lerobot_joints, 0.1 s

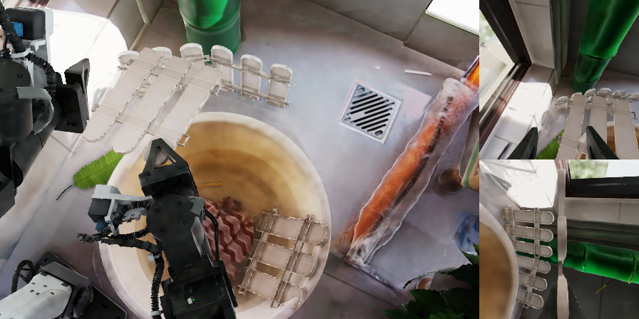R joints 55 91 74 -3 1 -90, 287 193 292, 54 77 -33, 19 27 94, 7. L joints 11 70 103 -67 -14 -9, 286 321 418, 74 40 -54, 48 -88 -1, 48. Camera 198 -18 1016, 19 14 -97, 59 -81 0
{"right_j1.pos": 55.4, "right_j2.pos": 90.8, "right_j3.pos": 74.0, "right_j4.pos": -2.6, "right_j5.pos": 0.6, "right_j6.pos": -89.6, "right_grip.pos": 7, "left_j1.pos": 11.5, "left_j2.pos": 70.3, "left_j3.pos": 102.9, "left_j4.pos": -66.8, "left_j5.pos": -14.4, "left_j6.pos": -9.2, "left_grip.pos": 51}

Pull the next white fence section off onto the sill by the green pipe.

{"right_j1.pos": 59.8, "right_j2.pos": 94.9, "right_j3.pos": 74.1, "right_j4.pos": 4.5, "right_j5.pos": 5.7, "right_j6.pos": -95.2, "right_grip.pos": 0, "left_j1.pos": 16.3, "left_j2.pos": 71.1, "left_j3.pos": 108.9, "left_j4.pos": -72.3, "left_j5.pos": -11.6, "left_j6.pos": -7.6, "left_grip.pos": 50}
